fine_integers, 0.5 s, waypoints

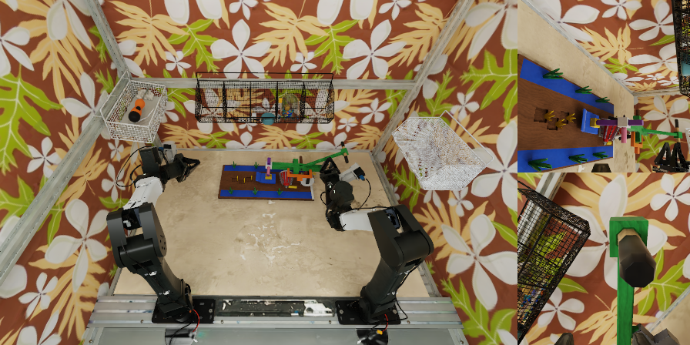R 482 -227 212, 99 -10 12, 4 -56 -83, 36. L 480 307 209, 68 -64 -34, 3 -44 90, 0. Camera -109 64 874, 63 0 -78, 0 -100 1
48217,-22734,21194,-14948,9034,-17798,3647,47975,30700,20873,19304,5055,7394,0

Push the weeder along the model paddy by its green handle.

48305,-24129,20881,-14915,9549,-18055,3666,47990,30697,20876,19308,5042,7405,0
